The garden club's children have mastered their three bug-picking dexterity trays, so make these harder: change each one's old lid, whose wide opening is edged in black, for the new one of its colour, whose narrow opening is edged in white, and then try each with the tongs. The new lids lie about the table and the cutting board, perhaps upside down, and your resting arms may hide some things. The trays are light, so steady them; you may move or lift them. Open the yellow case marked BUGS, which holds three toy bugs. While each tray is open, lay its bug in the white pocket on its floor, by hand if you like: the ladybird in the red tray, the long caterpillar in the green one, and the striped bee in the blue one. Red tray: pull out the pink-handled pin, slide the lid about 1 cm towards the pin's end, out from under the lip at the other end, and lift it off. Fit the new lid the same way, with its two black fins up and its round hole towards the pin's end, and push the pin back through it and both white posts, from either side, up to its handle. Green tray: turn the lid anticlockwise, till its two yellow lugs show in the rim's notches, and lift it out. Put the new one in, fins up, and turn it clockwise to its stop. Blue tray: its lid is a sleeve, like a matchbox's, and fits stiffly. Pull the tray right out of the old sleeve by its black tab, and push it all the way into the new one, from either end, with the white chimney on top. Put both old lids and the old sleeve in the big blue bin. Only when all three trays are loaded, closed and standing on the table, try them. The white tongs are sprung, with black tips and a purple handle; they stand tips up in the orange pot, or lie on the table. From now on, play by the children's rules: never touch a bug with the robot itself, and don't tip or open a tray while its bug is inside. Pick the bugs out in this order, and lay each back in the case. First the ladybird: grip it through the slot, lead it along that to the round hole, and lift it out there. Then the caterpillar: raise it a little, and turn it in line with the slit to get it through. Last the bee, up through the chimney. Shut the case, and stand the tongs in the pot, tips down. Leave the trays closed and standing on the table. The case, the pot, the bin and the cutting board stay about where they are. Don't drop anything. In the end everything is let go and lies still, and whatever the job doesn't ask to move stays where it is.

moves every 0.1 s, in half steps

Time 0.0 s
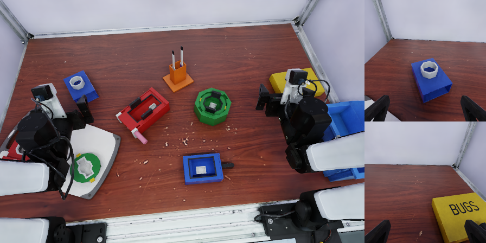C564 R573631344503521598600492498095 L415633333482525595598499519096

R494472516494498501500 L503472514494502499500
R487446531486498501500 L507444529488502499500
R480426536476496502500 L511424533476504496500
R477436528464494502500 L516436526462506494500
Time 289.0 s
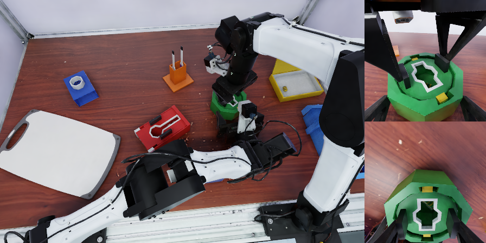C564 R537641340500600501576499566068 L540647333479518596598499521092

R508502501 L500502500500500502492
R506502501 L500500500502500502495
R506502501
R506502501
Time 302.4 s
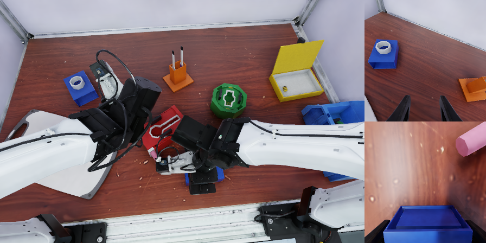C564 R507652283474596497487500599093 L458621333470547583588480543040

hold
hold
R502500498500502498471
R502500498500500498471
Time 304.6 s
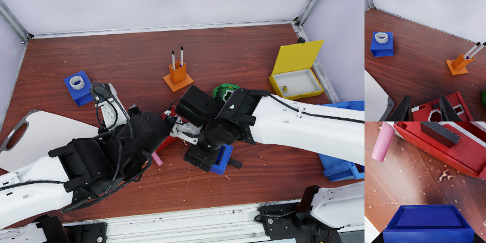C564 R511638296479597509546502589071 L468616312486547587593477528040

R509452593508612505490 L578514379495540506500
R513464594508614503490 L584514386495542506500
R517470592506614501490 L590516398497544506500
R519470592508614501490 L597518409497544506500
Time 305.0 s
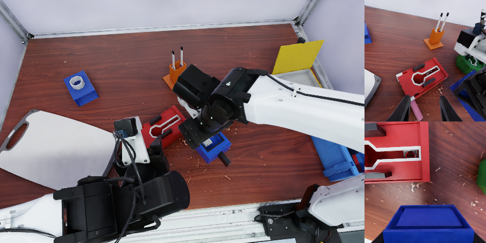C564 R512635308488598518586501552071 L483617293509549587598478502040

R519470592508614501490 L599518433500538504500
R521470591510614501490 L603518454500532504500
R522474579510602501490 L602510484502526498500
R523476569510590499490 L604502504502522496500
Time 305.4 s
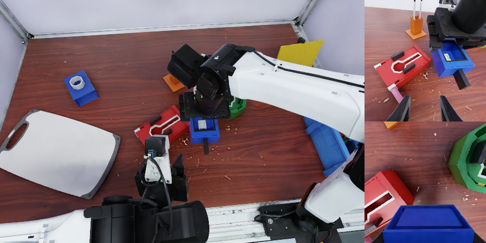C564 R513633320498598522600501502071 L496621286520549585598482487040

R518478546510562499490 L598500526503520494500
R513480531508538497490 L596498542503518494500
R510482519508520497490 L571496535503514494500
R508482517510510497490 L553492517501512494500
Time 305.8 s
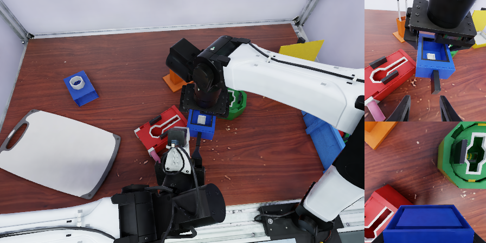C564 R515632323503598521599500483071 L505623292524548585597482483040

R504482519510506499490 L540490502501512494500
R504482520510504499490 L530492499498508496500
R502482518510504499490 L526496499498506496500
R501486514508502499490 L524496498498506498500
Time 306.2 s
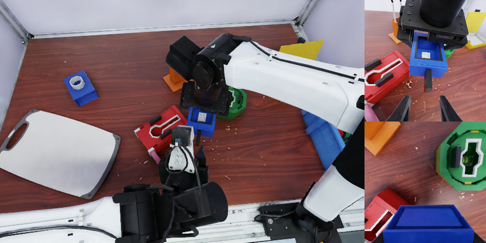C564 R515631325505597524598500481071 L507622292527547584596481480040

R501492508 L520500498
R500496502 L512500499
L506502499
hold
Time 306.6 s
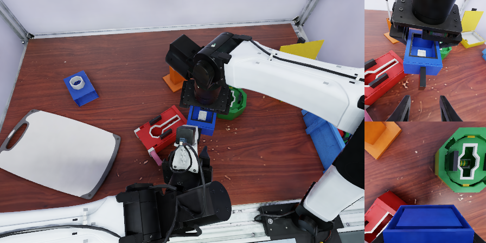C564 R515630326505597526598500480071 L509622292528547583596480479040

hold
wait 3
L502510516501500508500
L503518530503500514500
L503518530503500514500
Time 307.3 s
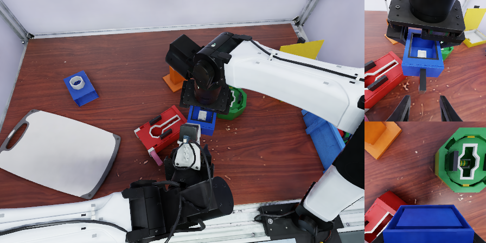C564 R515630326505597526598500480071 L510624294526548584596484479040

L503516530503500514500
L506510525501502512500
L505510527501500512500
L504512522501500512500
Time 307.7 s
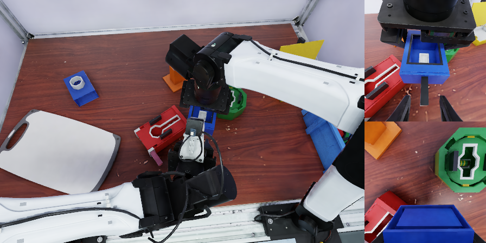C564 R515630326505597526598500480071 L511626298523549584597491479040

L501508514501500508500
L501508512501500508500
L501506514501500506500
L500508518501498508500
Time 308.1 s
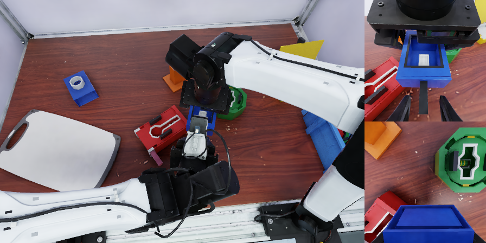C564 R515630326505597526598500480071 L511627300521550584598495479040

L500510518501498508500
L501508514499498506500
L497506510
L495502506
